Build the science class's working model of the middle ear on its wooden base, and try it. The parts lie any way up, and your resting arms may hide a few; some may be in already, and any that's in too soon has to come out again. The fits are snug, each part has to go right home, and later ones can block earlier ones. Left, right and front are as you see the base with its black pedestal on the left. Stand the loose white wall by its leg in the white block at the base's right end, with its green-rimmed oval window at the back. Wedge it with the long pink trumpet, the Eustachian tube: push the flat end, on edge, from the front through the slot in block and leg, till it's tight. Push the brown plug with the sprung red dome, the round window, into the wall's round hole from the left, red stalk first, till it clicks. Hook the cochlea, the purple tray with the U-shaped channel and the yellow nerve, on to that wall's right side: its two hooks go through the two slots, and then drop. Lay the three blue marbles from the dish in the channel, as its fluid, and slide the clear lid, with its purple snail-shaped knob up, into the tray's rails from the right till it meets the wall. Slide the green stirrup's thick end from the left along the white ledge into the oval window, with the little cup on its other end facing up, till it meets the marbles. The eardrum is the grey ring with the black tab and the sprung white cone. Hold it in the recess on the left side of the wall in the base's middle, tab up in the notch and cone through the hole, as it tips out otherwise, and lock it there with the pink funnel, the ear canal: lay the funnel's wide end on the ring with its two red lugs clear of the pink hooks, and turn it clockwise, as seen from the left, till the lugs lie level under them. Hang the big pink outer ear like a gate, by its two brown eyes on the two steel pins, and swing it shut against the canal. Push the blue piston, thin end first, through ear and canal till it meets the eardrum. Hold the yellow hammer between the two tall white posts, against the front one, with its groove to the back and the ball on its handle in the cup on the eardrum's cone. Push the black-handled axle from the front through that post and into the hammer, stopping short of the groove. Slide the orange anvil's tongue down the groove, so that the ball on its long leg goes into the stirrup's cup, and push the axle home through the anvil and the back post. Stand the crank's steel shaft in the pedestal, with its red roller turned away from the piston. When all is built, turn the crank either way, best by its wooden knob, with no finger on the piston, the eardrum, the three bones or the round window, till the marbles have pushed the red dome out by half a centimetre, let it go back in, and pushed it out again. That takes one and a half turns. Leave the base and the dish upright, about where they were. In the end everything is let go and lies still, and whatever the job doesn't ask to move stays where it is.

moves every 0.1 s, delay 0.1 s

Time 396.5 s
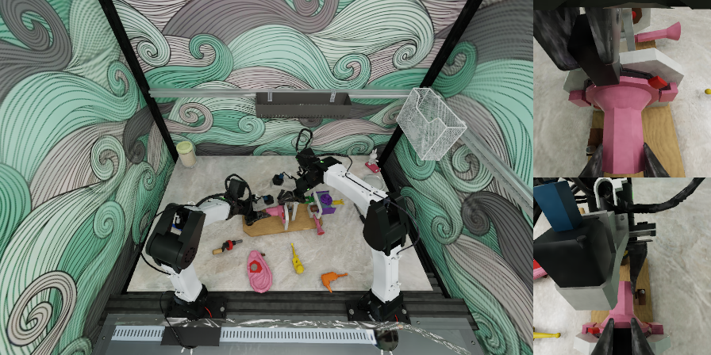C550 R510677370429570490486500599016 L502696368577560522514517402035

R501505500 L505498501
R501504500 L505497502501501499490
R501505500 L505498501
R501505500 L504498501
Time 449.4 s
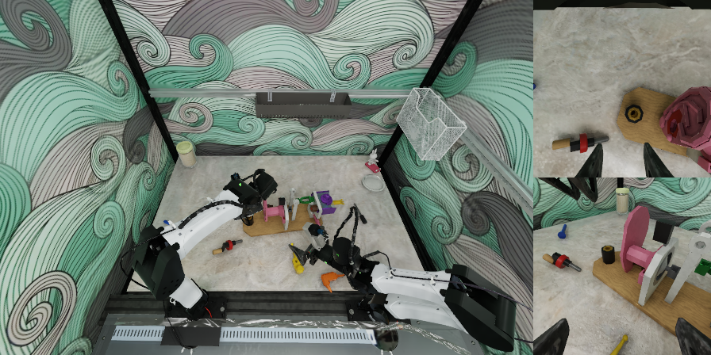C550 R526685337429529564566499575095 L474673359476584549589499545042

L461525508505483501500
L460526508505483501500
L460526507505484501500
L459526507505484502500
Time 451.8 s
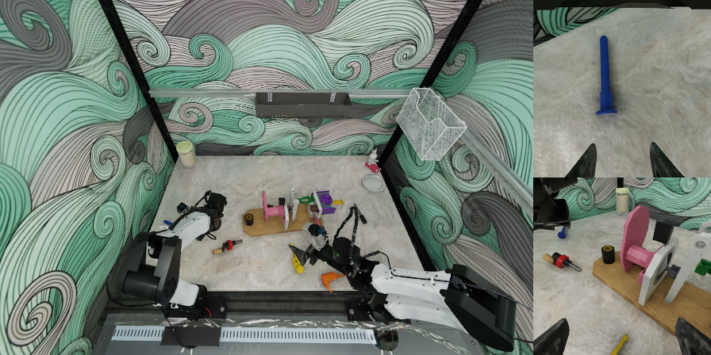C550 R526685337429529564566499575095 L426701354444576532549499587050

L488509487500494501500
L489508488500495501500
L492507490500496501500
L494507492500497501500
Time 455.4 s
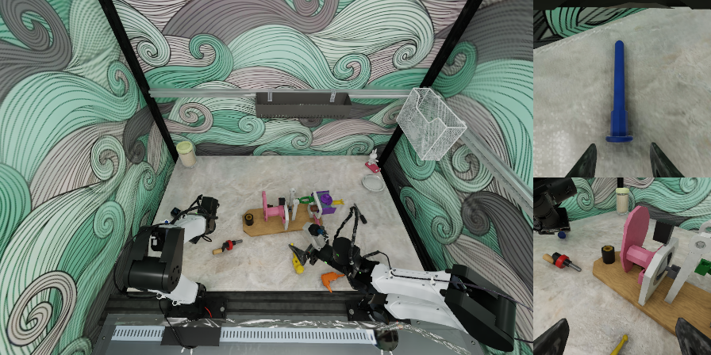C550 R526685337429529564566499575095 L417708354439574529542499591050

L495512502
L496511501
L496510500500501500500
L496511499
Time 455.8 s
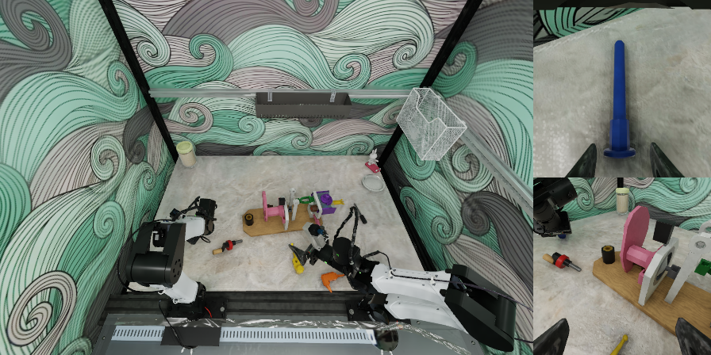C550 R526685337429529564566499575095 L415711355438573530542499591050

L496512498499501500500
L498510497
L500507497
L501505497
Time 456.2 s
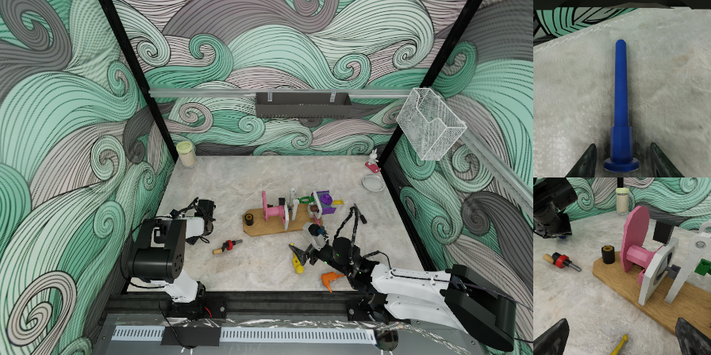C550 R526685337429529564566499575095 L414712355438573529543500591050

L501504497
L501505496
L501505496
L501504497
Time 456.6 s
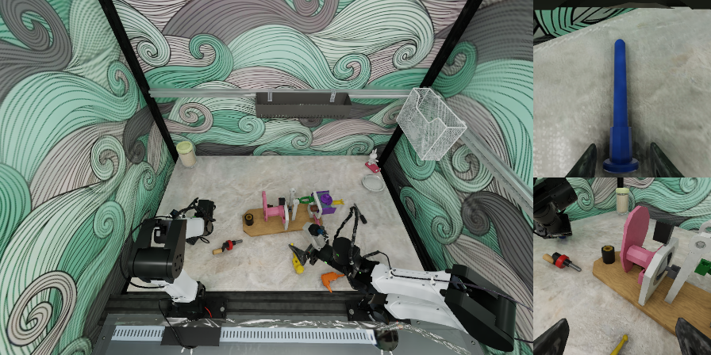C550 R526685337429529564566499575095 L414713355438573529543500590050

L501502499
hold
hold
hold
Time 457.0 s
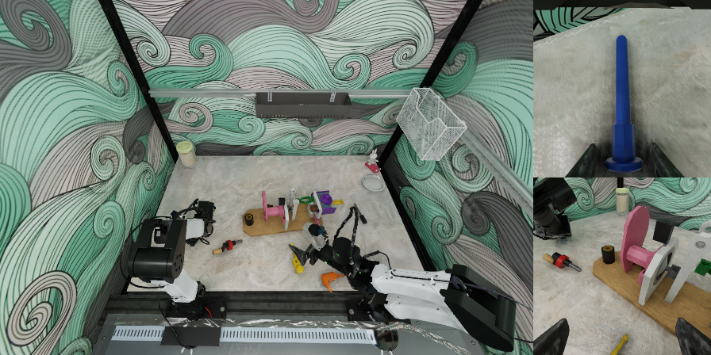C550 R526685337429529564566499575095 L414714354439573530543499590050

L500500500500500500460
L500500499500500500460
L500500499500500500468
L500500499500500500471
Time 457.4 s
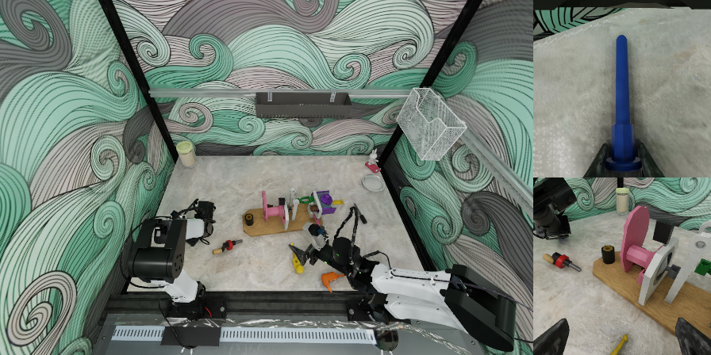C550 R526685337429529564566499575095 L414714354439573530543499590029

L500500499500500500471
L500500499500500500471
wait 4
L500491497498500500490
L500482496
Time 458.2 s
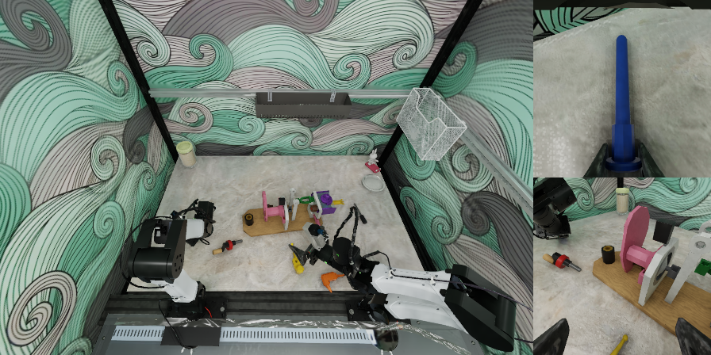C550 R526685337429529564566499575095 L414714354439573530543499590029

L500473498
L500466505502500501490
L502464507496505500490
L505466504488510499490
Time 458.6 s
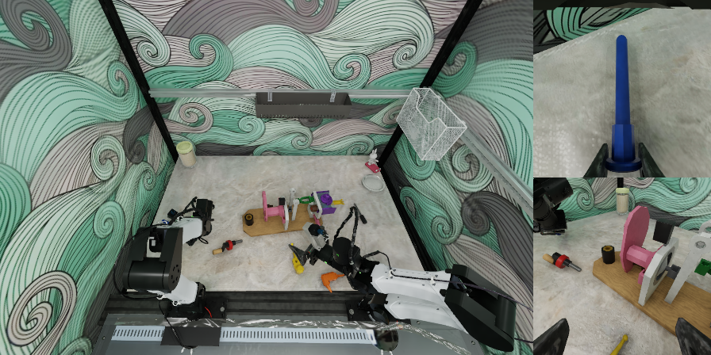C550 R526685337429529564566499575095 L414707353439574529544501590029

L509466507484516497490
L511466510483520496490
L513467512484523495490
L514468513485525495490
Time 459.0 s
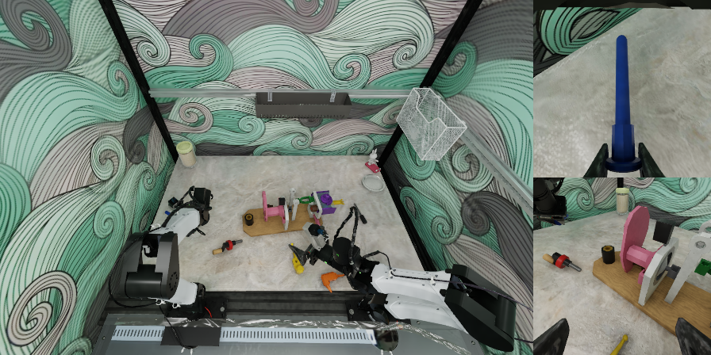C550 R526685337429529564566499575095 L417697357447580527558511580029

L515471512486526494490
L515473510487527494490
L515476509488526494490
L516478508489526494490
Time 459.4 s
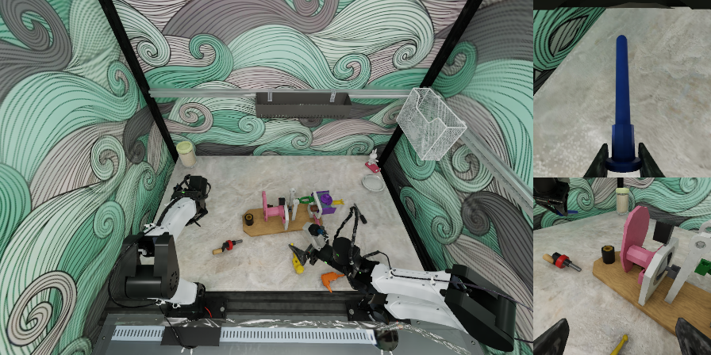C550 R526685337429529564566499575095 L421691360458586528575516564029

L516479508490526494490
L516481508491527494490
L516484508491527494490
L517485508492527494490
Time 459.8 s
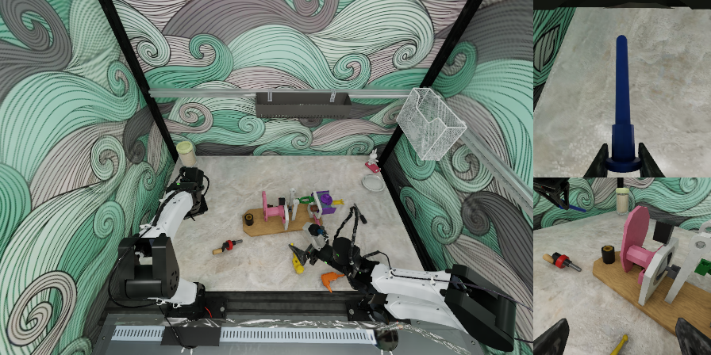C550 R526685337429529564566499575095 L426684362472592528591516539029

L517486508493527494490
L517486508494527494490
L518486508495528494490
L518486508495528493490
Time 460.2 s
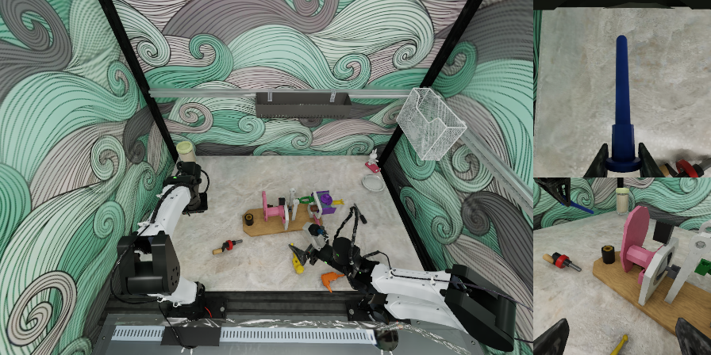C550 R526685337429529564566499575095 L430681363484595526598513514029

L518486508497528493490
L518487508498528492490
L519488507499528492490
L520489508499528492490
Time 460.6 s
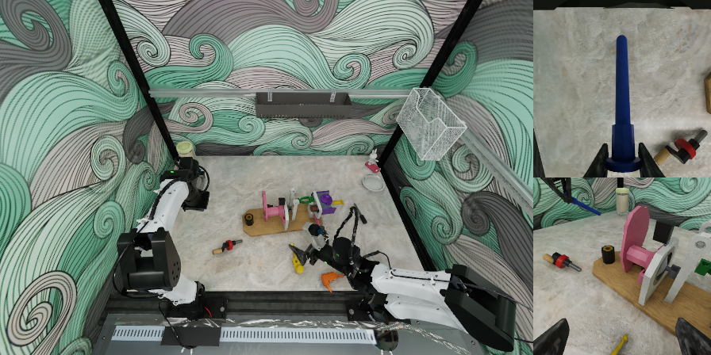C550 R526685337429529564566499575095 L434679364497597524599506488029

L520489508500528491490
L520490508501528491490
L520491507502528490490
L521491506502528490490
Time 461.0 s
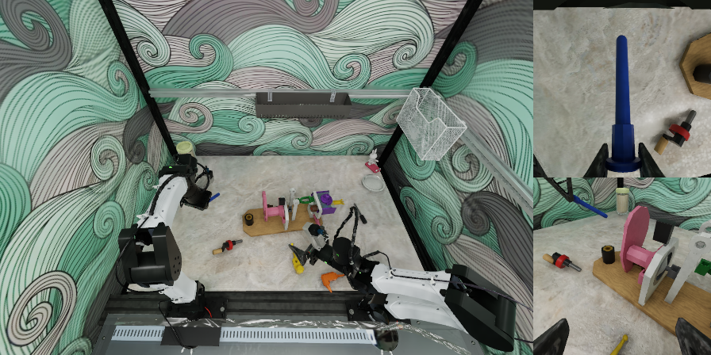C550 R526685337429529564566499575095 L439678364510597521593498462029

L522492507503528489490
L522492507504528488490
L522494507505528487490
L522495507506527487490
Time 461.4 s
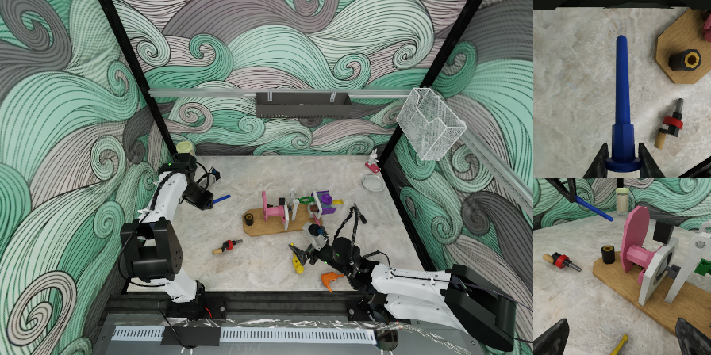C550 R526685337429529564566499575095 L443678365522596517581492443029

L522496508507527486490
L522497508508527486490
L522498508509527485490
L523500508510526484490
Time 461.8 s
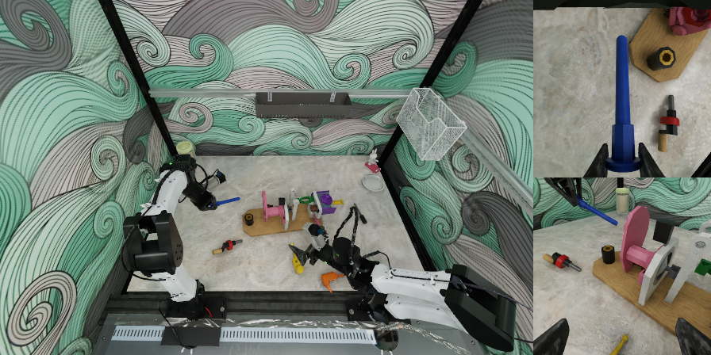C550 R526685337429529564566499575095 L448681366537592512561486422029

L523503506510525483490
L523507505511525482490
L523514504511524482490
L523518503512523481490
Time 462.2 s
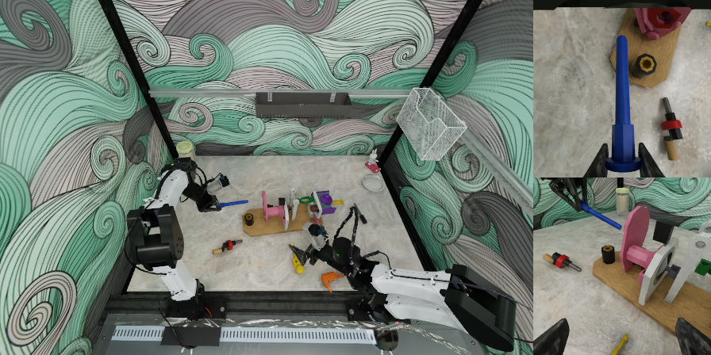C550 R526685337429529564566499575095 L453685366551586508539485409029

L522523500511520481490
L520524498509517482490
L516516500507512486490
L516511501506508488490
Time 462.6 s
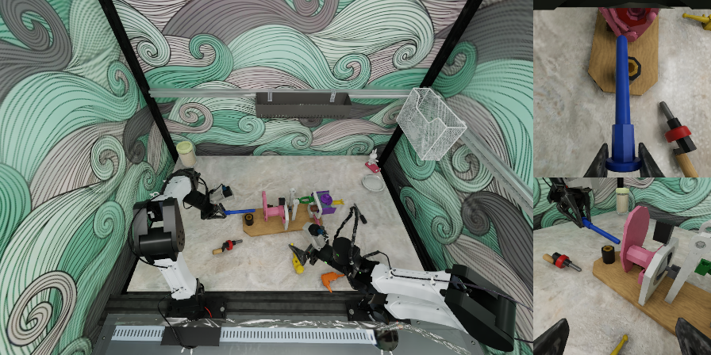C550 R526685337429529564566499575095 L457693363561579502522485404029

L516508501505506489490
L515506500503504489490
L518502502501503491490
L519498503501501492490
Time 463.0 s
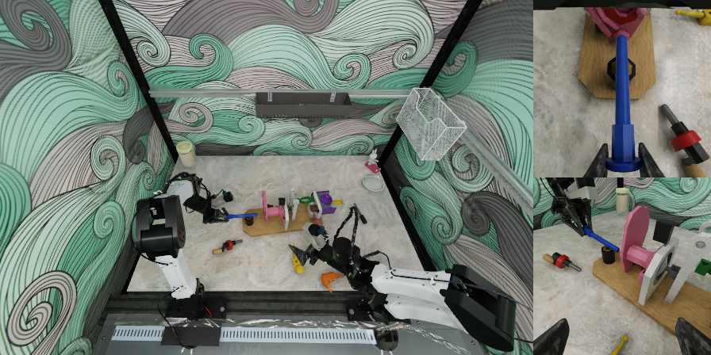C550 R526685337429529564566499575095 L459698362566575501516487402029

L520495503500501493490
L517495502499500493490
L516493503499499494490
L516493503499499494490
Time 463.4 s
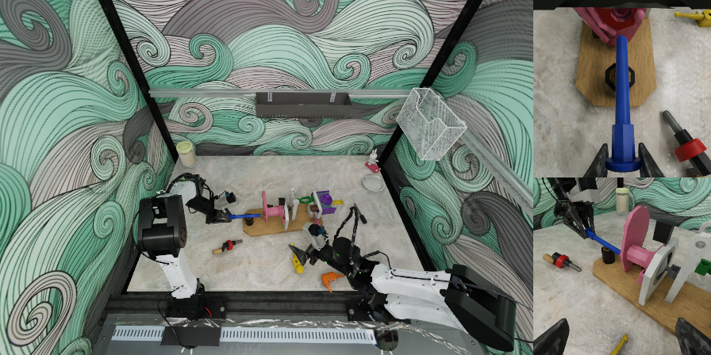C550 R526685337429529564566499575095 L461699363567575501514488402029

L516493502499499494490
L516493502499499494490
L515492502499499494490
L514492502499499494490
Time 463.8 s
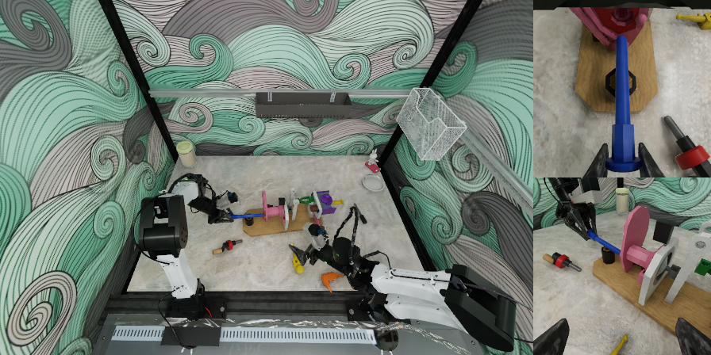C550 R526685337429529564566499575095 L463699363567575501514488402029

L512491502499499494490
L510491502499499494490
L510491501499500494490
L510491501499500494490
